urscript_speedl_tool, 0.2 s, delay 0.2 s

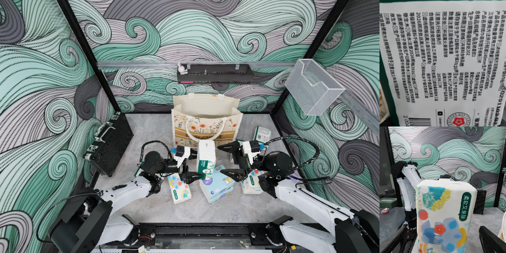R 119 490 261, -99 -17 1, 0 1 100, 94. L 52 536 261, 99 -12 -2, -3 -6 -100, 81. Camera 802, 0 76 65, 100 0 0

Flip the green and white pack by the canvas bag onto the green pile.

speedl(in_tool([0.000, 0.000, 0.000, 0.00, 0.00, 0.00]), a=5) # right
rq_move(0) # right
speedl(in_tool([-0.002, -0.001, 0.000, 0.00, 0.00, 0.00]), a=5) # left
rq_move(144) # left
